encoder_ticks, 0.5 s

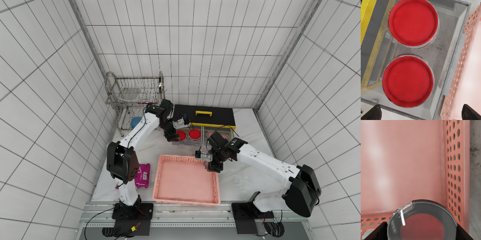R joints 41 80 61 -56 -9 -39, 201 -94 125, 8 28 -96, 99 -17 4, 61. L joints -23 104 99 -67 22 51, 349 85 195, 11 -45 -89, -98 -22 -1, 86. Camera -124 68 886, 64 0 -77, 0 -100 0
2513,2960,2740,1415,1945,1609,61,1786,3234,3175,1288,2300,2628,86

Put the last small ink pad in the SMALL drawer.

2248,3098,3082,1175,1902,1382,50,1726,3044,2998,1452,2125,2157,86
